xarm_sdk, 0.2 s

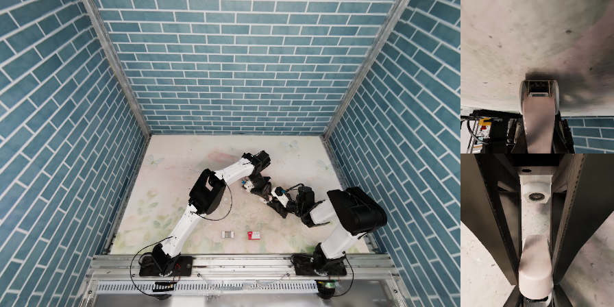R 272 -146 18, 45 75 -48, 85 -53 -3, 26. L 282 -131 51, -36 -52 -77, 84 -54 -3, 22. Camera -133 65 884, 63 -1 -77, -1 -100 1
right.set_servo_cartesian([271.7, -146.0, 17.6, -176.9, -61.2, 55.4])
right.set_gripper_position(237)
left.set_servo_cartesian([281.7, -131.1, 50.8, -177.9, 39.3, 58.6])
left.set_gripper_position(200)

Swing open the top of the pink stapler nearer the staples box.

right.set_servo_cartesian([270.7, -147.2, 16.1, -177.7, -61.0, 56.2])
right.set_gripper_position(152)
left.set_servo_cartesian([303.0, -95.4, 62.9, -178.9, 38.7, 58.5])
left.set_gripper_position(189)
